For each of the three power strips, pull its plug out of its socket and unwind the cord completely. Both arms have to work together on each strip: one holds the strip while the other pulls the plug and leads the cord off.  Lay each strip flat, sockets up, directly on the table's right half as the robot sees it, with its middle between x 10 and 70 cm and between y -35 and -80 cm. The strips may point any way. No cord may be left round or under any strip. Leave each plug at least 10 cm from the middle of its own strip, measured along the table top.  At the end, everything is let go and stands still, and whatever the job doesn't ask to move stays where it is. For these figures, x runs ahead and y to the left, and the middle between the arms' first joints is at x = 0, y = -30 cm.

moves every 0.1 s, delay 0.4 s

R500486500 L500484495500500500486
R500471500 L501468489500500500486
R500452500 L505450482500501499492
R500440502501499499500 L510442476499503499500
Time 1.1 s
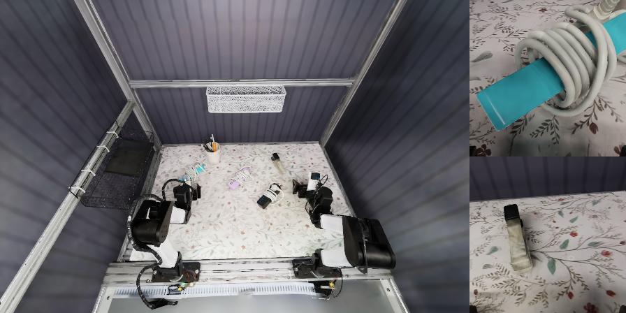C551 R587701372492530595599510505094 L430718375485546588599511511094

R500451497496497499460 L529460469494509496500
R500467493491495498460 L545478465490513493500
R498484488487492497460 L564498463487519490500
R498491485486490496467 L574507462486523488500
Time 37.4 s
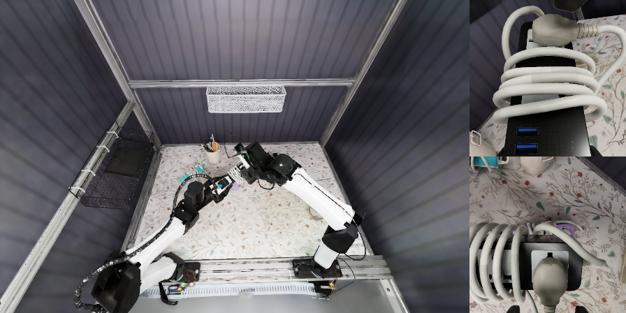C551 R511654358477577559578479558037 L491671353566522571559543432049

R499502501
hold
hold
hold
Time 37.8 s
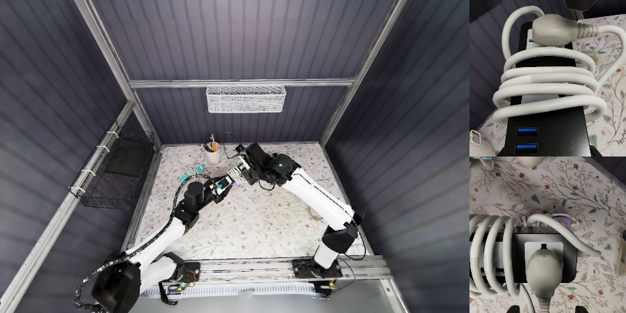C551 R513655358480579558579477557037 L491671353566522571559543432049

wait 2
R497502502501500500500
R495505505503499501500
R492508508504499501500
R491511511505499501500
R492507512505499501500
R493505512505499501500
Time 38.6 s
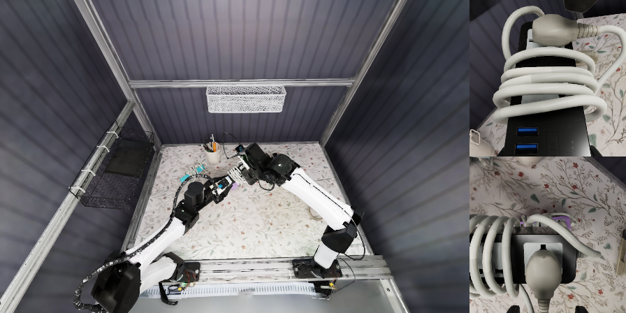C551 R512656358481579559579477557037 L491671353566523571559543431049

R495504510504499501500
R497506510
R498508509
R498507509
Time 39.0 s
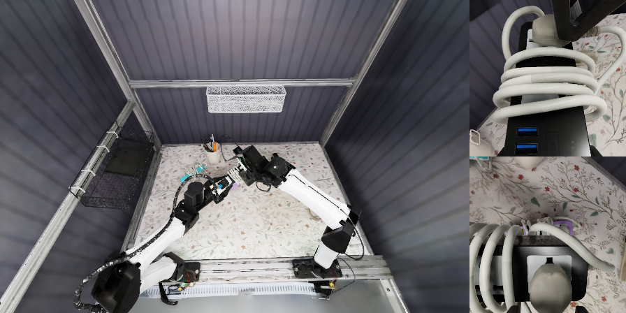C551 R510660360480577560579476556037 L491671353566523571559543431049

R498508509
R498510509
R499509508
R500507507 L501497500
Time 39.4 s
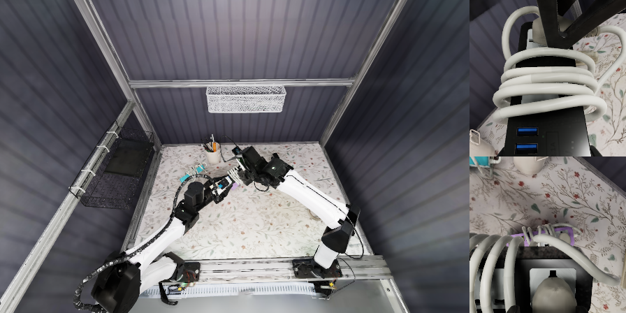C551 R509661361479576562579476556037 L491671353566523571559543432049

R501506506500499499463 L501496500
R501505506500499499463 L502496500
R499506504499498500475 L502495500
R498506504499498500475 L502495500
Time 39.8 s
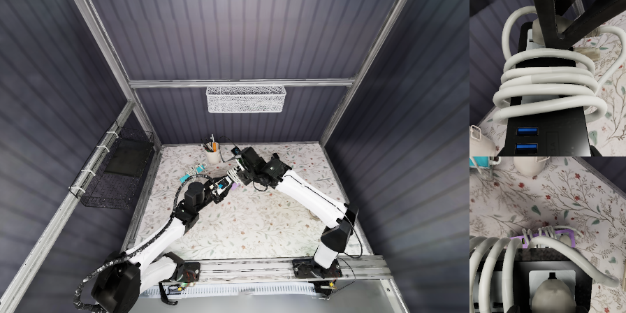C551 R508662362479575562579476556037 L490672353565524572560543432049

R498506503499498500475 L502494500
R499505503 L503495499
R500505502 L503494499502502499490
R500504502 L504494499502503499490
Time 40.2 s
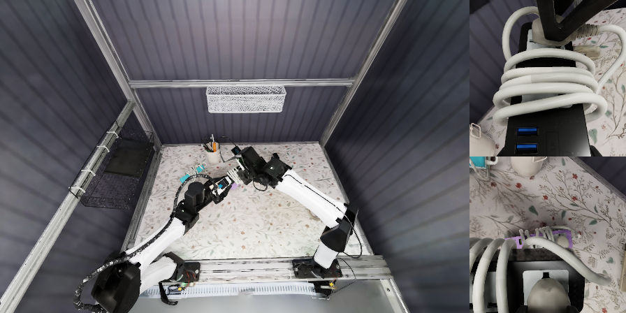C551 R508662363479575563579475556025 L490673353564525572560542432049

R501504501 L504494499502503499490
R501503501 L504493499502503499490
R502503501 L505493498502503499490
R502502500 L505493498502503499490
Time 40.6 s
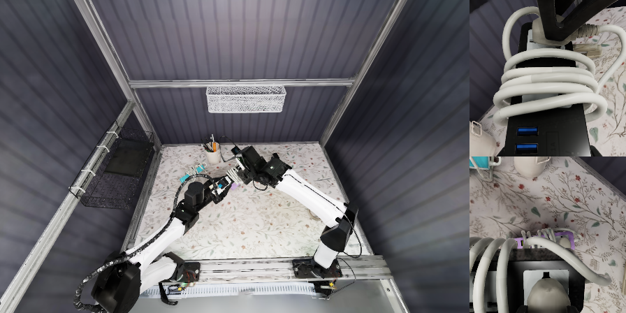C551 R508662364478575562578476557025 L489673354564525573560542432049

R501501500 L504493498502503498490
L504493499502503498490
L504493499502503498490
L504493499502502499490
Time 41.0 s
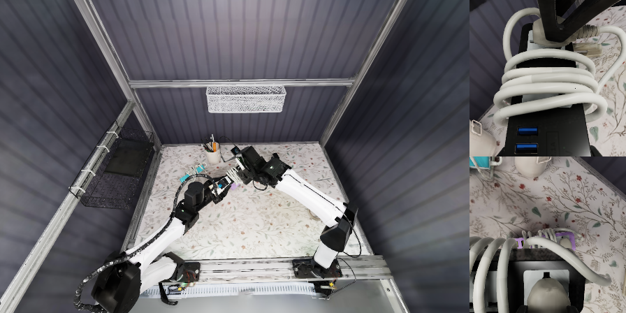C551 R508663364478575562578476558025 L489673354564526573560542432049

L504494498502502499490
L504494499
L504494499
R501500500500501499514 L504494499
R501500500500501499509 L503494499
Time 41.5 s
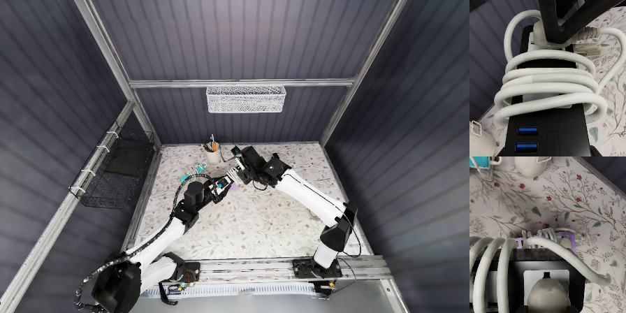C551 R508663364478576562578476557025 L489673354564525572560542432049

R501500500500500499507 L503494499
R499496498 L495500504500497501490
R499495498 L495500504500496501490
R499495498 L495500504500496501490
R498496499 L495500504500496501490
R498497500 L495500504500497501490
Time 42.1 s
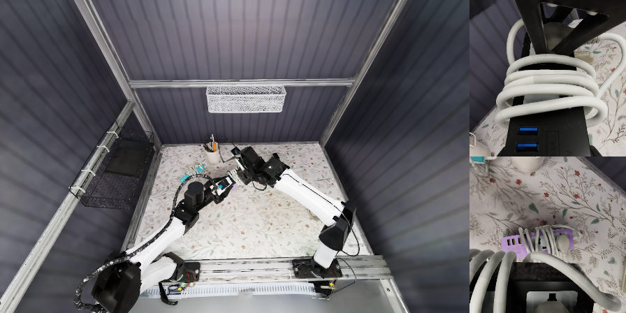C551 R508665364480576562578475557034 L491672352568523570557542430049

R498499500 L495501503499497501490
R498501501 L496502503499497501490
R498501501 L496502503499497500490
R498502500 L496502503499497500490
R498502500500500501466 L496502502
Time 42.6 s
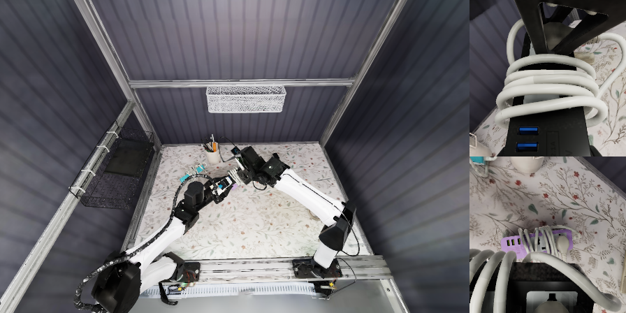C551 R508664364480576562578474557034 L491671353568523570557543430049

R498502500500500501466 L496503502
R497503498499499501472 L497503502
R497503498499499501472 L497503502
R497503498499499501472 L497503501
R498503498 L497503501
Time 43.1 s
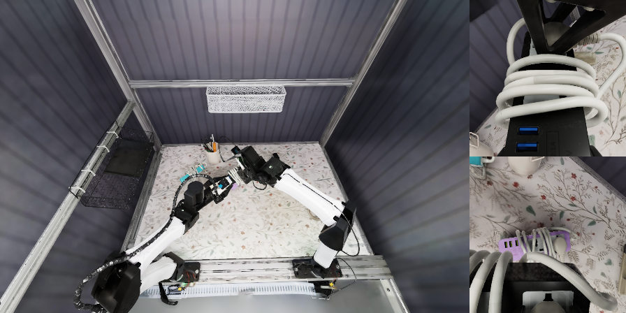C551 R509664365481575563578474556029 L491671353568523570558543431049

R499503498 L498503501
R500503497 L498503500
R501502497 L499502500
R501502497 L499502500
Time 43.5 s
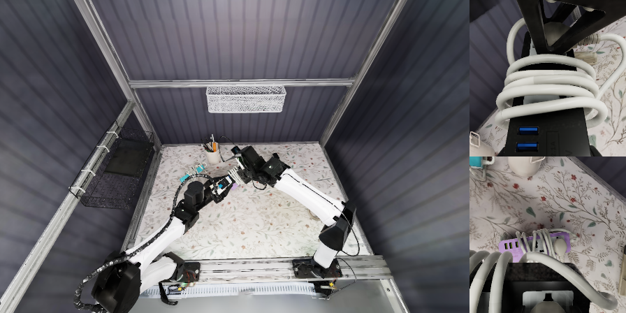C551 R508664365480575563579474556029 L491671353567523571558543431049

R501501498
R501500498
R502500498
R501500498
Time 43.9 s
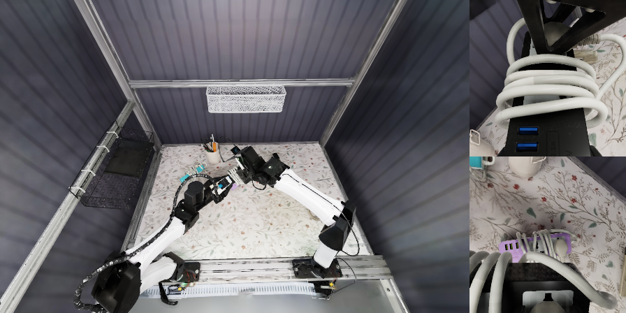C551 R508664366480575563579474556029 L491671353567523571558543431049

R502500498
R502500498
R502500498
R501500498
R502498497
R502496496
R503493494
R503489493501501499490
R503485492503501499490
R503482491504501499490
R503479490506502498490
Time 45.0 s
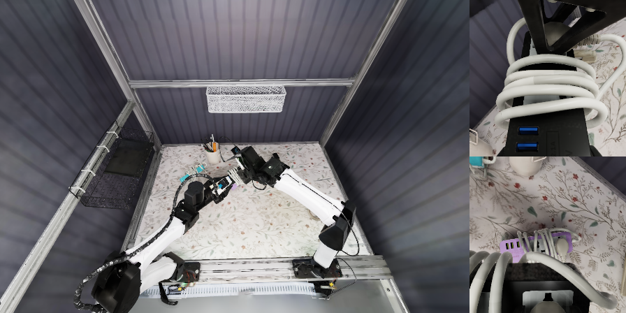C551 R508665365480575562579475556029 L491672353567524570558542430049

R503476490507502498490 L498500501
R503474489508502499490 L498502502
R503474489508502499490 L497504503
R503474488508502499490 L497506503499498502490
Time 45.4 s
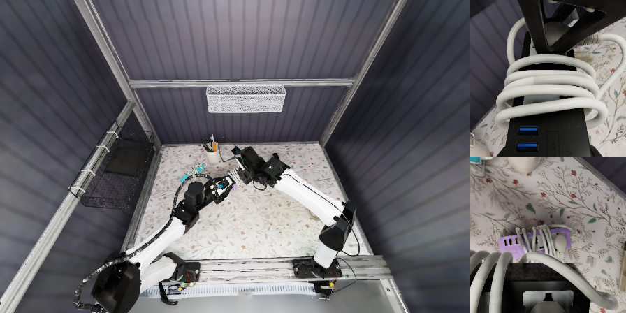C551 R509664364482576563579473555029 L492671352568523569558541430049

R503474488508502499490 L496508503498497503490
R502474488507501500490 L495510503497497503490
R502473487505500502490 L495510503496497503490
R501474489505499502490 L495511504496497502490
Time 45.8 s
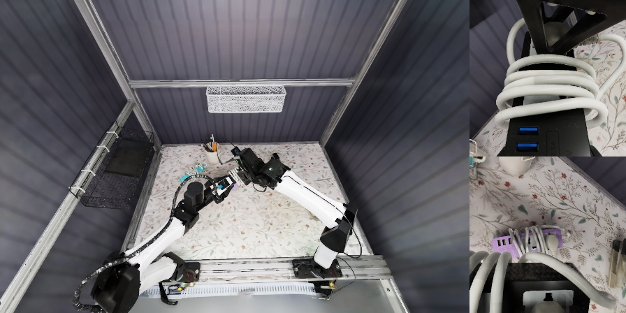C551 R510661363486573567579468552029 L493669352570520569557543430049

R501475489504499503490 L495512504496497502490
R501475489504498503490 L495512504496496503490
R501476489504498503490 L495512504496497502490
R501476489504498503490 L495511504496497502490
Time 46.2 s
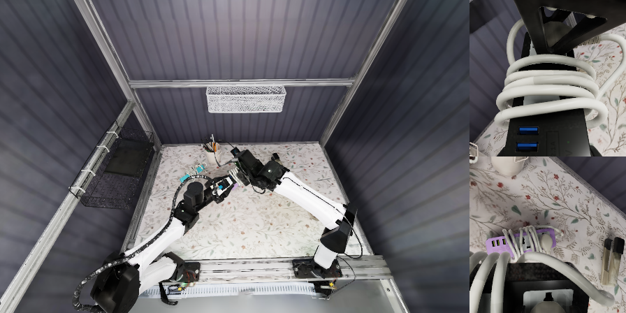C551 R510660363489571569580465549029 L493668351570519569556544430049

R501476489504498503490 L495511504496497502490
R501476490504498503490 L495511503496497502490
R501477490504498503490 L495512503496497503490
R501477490504498503490 L495512504496497503490
R501477490504498503490 L495512504496497503490
R500477490504498503490 L495512503496497502490
